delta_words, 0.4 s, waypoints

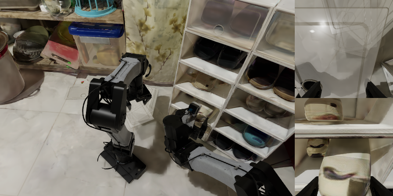R 203 615 459, 62 11 78, 78 0 -62, 81. L -44 658 545, -1 100 0, 90 1 44, 69. Camera 786, 0 74 67, 100 0 0

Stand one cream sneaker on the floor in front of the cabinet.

R left 40 down 2 near 108 tipaway 1 ccw 25 close 11 L right 0 close 10
